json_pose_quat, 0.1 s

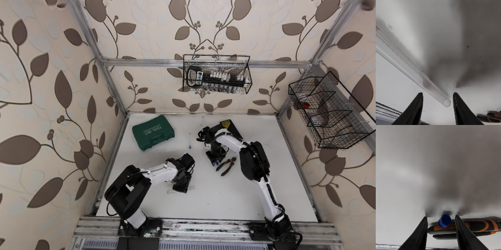R 343 -78 17, -21 -11 -97, 46 -89 0, 39. L 193 99 25, -5 -22 -97, 96 -28 2, 44. Camera -98 69 918, 63 3 -78, 2 -100 -1
{"right": {"position": [0.343, -0.078, 0.017], "rotation": [0.031, 0.965, 0.234, -0.117], "gripper": 0.039}, "left": {"position": [0.193, 0.099, 0.025], "rotation": [0.076, 0.794, 0.597, -0.087], "gripper": 0.044}}

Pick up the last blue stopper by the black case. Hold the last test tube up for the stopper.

{"right": {"position": [0.343, -0.078, 0.015], "rotation": [0.029, 0.966, 0.226, -0.119], "gripper": 0.040}, "left": {"position": [0.188, 0.105, 0.016], "rotation": [0.066, 0.789, 0.605, -0.085]}}
